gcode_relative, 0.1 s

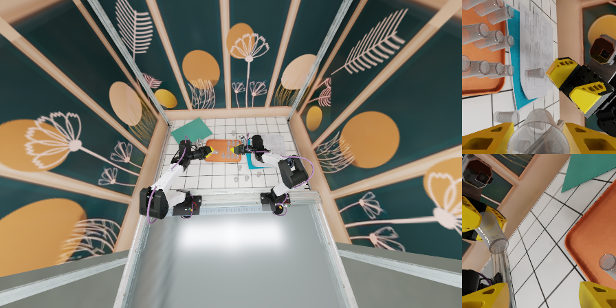R 307 -27 179, 19 96 -21, 62 -28 -73, 43. L 281 119 201, 42 -83 -37, -4 -42 91, 31. Camera -167 -11 946, 49 0 -87, -3 -100 -2

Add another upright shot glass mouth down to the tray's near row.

T1 G91 G1 X-3.4 Y-0.8 Z1.3 A1.3 B0.6 C-0.7 S43.8
T2 G91 G1 X-2.3 Y-5.7 Z1.3 A-1.6 B0.1 C-0.1 S18.0
